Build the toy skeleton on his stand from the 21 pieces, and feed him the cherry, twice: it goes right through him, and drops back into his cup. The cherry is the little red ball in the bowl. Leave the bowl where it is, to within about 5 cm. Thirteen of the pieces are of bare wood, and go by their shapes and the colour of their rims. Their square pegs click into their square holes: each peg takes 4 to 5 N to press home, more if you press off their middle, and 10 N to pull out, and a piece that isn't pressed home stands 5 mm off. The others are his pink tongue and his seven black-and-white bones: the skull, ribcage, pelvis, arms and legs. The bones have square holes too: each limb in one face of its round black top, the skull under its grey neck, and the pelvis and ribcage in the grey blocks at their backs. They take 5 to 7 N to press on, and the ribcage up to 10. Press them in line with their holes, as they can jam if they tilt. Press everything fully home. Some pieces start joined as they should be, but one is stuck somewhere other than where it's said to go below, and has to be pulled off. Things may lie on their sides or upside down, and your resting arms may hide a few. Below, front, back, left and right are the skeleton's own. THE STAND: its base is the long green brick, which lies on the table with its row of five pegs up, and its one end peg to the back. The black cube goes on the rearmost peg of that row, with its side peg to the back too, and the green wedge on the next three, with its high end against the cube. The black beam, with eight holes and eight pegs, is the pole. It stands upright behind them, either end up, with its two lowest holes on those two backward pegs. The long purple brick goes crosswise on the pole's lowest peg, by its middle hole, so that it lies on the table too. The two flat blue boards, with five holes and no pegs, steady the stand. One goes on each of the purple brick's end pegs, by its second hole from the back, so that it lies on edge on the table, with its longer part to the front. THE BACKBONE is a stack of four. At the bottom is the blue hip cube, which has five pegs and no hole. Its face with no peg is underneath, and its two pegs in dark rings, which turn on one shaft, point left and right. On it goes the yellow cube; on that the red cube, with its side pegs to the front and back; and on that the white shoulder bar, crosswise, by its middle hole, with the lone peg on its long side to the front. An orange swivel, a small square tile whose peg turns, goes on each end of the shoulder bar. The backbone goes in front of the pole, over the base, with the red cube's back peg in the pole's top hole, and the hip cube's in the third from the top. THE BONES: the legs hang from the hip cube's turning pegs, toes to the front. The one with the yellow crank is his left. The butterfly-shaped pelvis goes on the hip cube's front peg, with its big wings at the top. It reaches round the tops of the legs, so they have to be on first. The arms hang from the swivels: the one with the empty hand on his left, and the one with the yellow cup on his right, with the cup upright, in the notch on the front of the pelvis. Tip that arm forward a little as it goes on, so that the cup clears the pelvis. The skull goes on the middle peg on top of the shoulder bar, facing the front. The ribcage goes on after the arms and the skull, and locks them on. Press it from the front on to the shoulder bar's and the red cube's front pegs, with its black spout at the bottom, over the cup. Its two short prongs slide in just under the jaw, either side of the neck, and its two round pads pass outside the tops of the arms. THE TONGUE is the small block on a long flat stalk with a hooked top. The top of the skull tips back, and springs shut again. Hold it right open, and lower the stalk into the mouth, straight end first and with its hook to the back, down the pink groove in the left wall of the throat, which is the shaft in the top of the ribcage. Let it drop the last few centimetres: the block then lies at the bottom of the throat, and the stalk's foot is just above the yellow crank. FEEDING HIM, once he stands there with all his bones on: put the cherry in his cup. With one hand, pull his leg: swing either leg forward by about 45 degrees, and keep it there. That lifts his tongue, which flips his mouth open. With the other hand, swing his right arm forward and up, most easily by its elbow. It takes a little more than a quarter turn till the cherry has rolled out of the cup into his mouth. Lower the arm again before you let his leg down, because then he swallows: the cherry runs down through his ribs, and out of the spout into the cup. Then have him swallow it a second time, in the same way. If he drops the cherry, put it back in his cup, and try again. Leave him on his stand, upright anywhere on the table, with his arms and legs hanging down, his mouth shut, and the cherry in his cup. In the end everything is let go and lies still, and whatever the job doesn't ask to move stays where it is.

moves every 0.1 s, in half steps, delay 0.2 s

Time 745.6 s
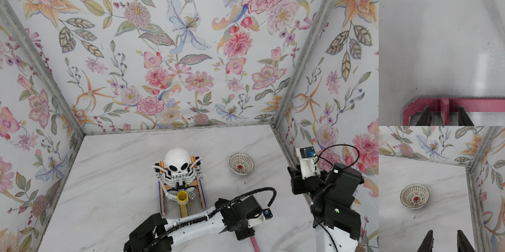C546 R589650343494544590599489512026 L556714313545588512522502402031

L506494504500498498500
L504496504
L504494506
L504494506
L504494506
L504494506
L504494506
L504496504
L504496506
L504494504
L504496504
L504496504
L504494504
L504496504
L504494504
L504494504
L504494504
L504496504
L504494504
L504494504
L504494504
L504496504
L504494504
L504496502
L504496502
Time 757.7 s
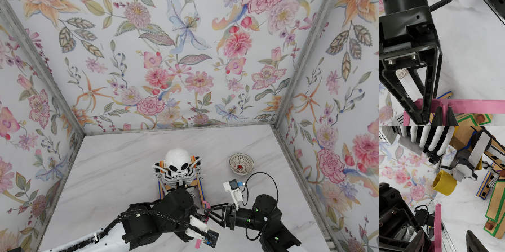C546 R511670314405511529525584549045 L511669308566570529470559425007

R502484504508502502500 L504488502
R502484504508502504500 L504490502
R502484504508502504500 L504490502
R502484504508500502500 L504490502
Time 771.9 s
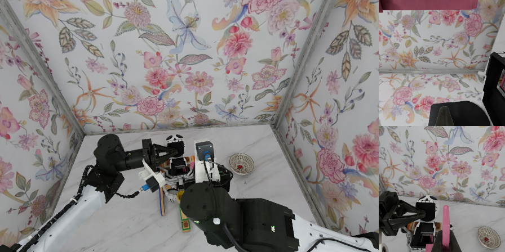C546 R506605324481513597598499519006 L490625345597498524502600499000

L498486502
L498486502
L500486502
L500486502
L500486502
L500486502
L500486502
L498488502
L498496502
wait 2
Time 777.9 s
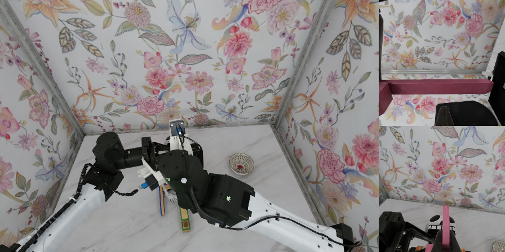C546 R492607341480514597598498520006 L490623345597498523502600499000

R504516500498502502495
R506514500
R506514500498504506495
R508514500498504506495
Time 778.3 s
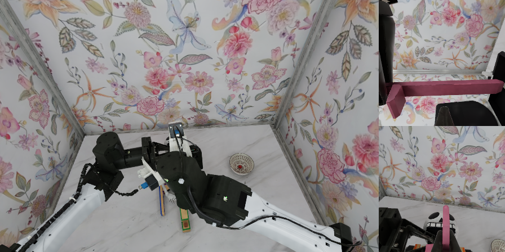C546 R492610341481515597598497520006 L490623345597498523502600499000

R510504499498504508495
R510504499498504506495
R510500499
R510500499
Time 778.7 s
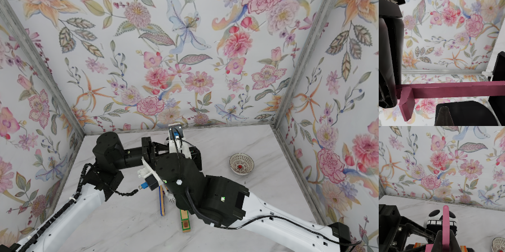C546 R491612341481516597598498520006 L490623345597498523502600499000

R510500499
R510500499
R510500499
R510500499
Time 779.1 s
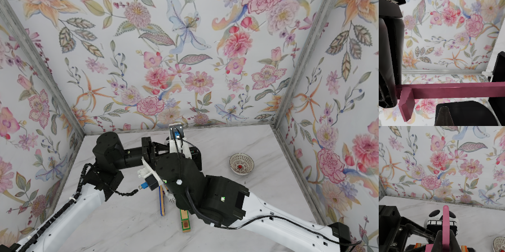C546 R491612341481516597598499519006 L490623345597498523502600499000

R508500499
R508498499
R508498499
R506496498
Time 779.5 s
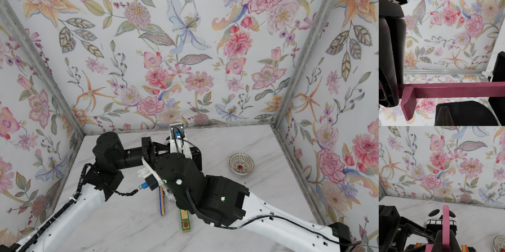C546 R492612341482516597598500519006 L490623345597498523502600499000

R506496498
R506496498
R506496498
R506496498
R506496498
R506496498
R506496498
R504496498
R504496498
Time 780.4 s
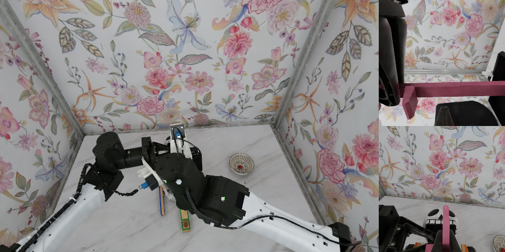C546 R492612341482516597598499518006 L490623345597498523502600499000

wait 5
R502504500
R504508500
R504514502500500498495
R502514504502500498495
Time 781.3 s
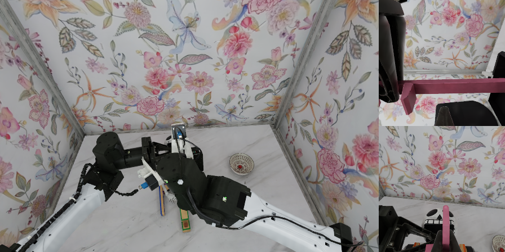C546 R493612341482516597598499518006 L490623345597498523502600499000

R498512504502500498495
R498510504502500498495
R498510502
R500512502502500496495
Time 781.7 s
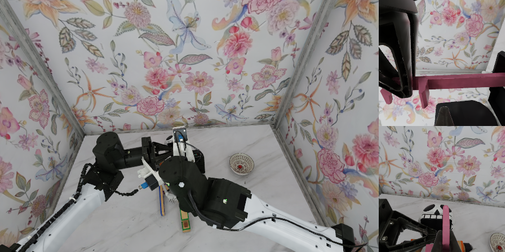C546 R494615341483517597598498518006 L490624345597498523502600499000

R498516502
R498518502
R498520502
R496516502
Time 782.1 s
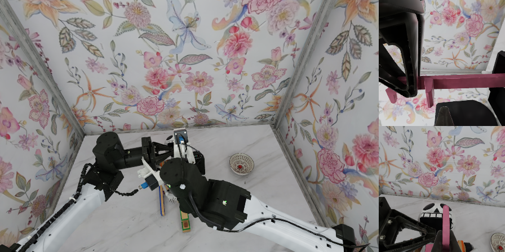C546 R494617341483516597598498517006 L490624345597498523502600498000

R498508502
hold
hold
hold
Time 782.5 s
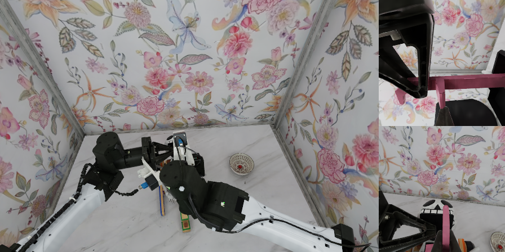C546 R494619341483517597598497517006 L490624345597498523502600498000

R500510502
R500522502
R502530500500500500495
R504532502
R504530502
